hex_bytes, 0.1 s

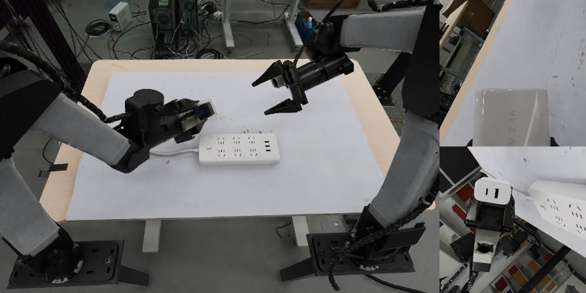R 115 415 409, -88 43 -21, 47 74 -47, 75. L -44 480 418, 61 34 72, 41 64 -65, 48. Camera 559, 2 84 54, 100 -2 0

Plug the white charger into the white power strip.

81280E8607FE7FB80E34584782F7ED7FE83384AF13
